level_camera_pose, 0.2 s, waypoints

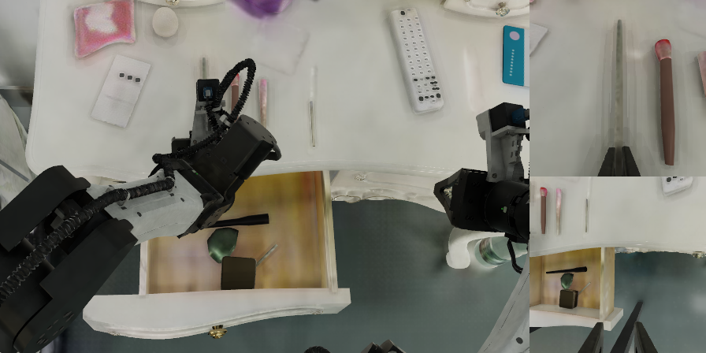R 317 718 251, -26 85 46, 96 28 3, 24. L 10 869 377, -4 69 72, 100 -2 7, 5. Camera 895, 10 93 34, 99 -11 0
R579679313474585546596528503024 L503717344496569572600498507005

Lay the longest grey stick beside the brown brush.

L504719346499566575600498502000
